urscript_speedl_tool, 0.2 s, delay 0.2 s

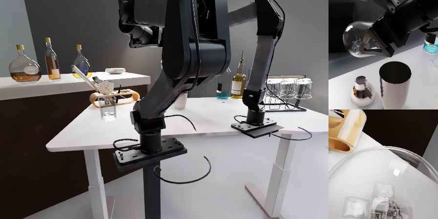R 46 36 954, -57 62 53, 68 1 73, 83. L -31 -50 699, 38 21 90, 92 0 -39, 92. Camera 276, 0 30 95, 100 0 0

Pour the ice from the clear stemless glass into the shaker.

speedl(in_tool([0.046, -0.004, -0.007, 0.01, 0.17, -0.02]), a=5) # right
rq_move(137) # right
speedl(in_tool([0.000, 0.000, 0.000, 0.00, 0.00, 0.00]), a=5) # left
rq_move(0) # left
